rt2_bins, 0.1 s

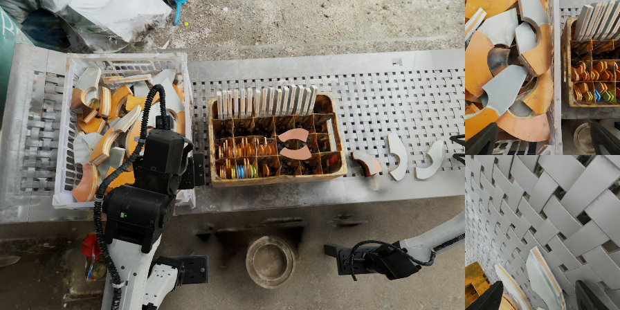R 347 -645 42, 46 39 -79, -63 -49 -61, 76. L 276 254 311, 48 1 -87, 0 -100 -1, 94. Camera 139 141 914, 24 -3 -97, -5 -100 2

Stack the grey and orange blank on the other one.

0 127 130 129 116 137 132 29 128 128 128 128 128 128 0
